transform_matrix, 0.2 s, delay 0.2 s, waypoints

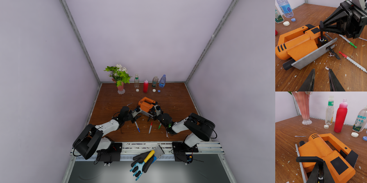R 297 -64 109, 84 50 -23, 51 -86 0, 8. L 244 62 111, 38 -80 -47, -90 -43 -1, 26. Camera -116 87 895, 63 -1 -78, -1 -100 1
right matrix: 0.198 0.513 0.835 0.297 0.118 -0.858 0.500 -0.064 0.973 0.000 -0.230 0.109; gripper: 0.008
left matrix: 0.194 -0.903 0.382 0.244 -0.428 -0.429 -0.795 0.062 0.882 -0.009 -0.470 0.111; gripper: 0.026

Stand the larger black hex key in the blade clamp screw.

right matrix: 0.190 0.502 0.844 0.295 0.104 -0.865 0.491 -0.064 0.976 -0.006 -0.216 0.099; gripper: 0.001
left matrix: 0.196 -0.901 0.387 0.245 -0.422 -0.434 -0.796 0.062 0.885 -0.007 -0.465 0.111; gripper: 0.027
